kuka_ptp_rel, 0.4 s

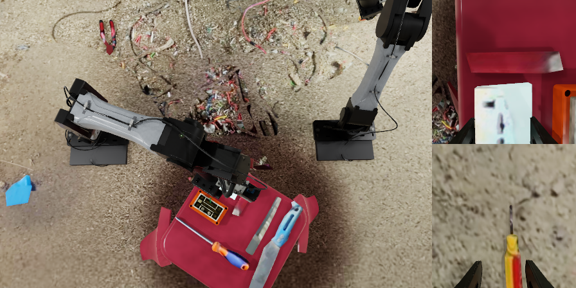R joints -8 125 89 -44 23 71, 429 -531 27, 10 -41 -91, -99 -16 -3, 44. L joints -112 110 117 -74 4 10, -180 -4 243, -22 -33 -92, -84 55 0, 51. Camera -255 21 1019, 21 0 -98, -2 -100 0

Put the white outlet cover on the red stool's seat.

R: PTP_REL {A1 0.01, A2 -0.14, A3 -0.28, A4 0.53, A5 -0.02, A6 -0.11}
R: GRIP(45.1)
L: PTP_REL {A1 -0.12, A2 0.06, A3 0.11, A4 -0.03, A5 -0.04, A6 -0.11}
L: GRIP(10.2)
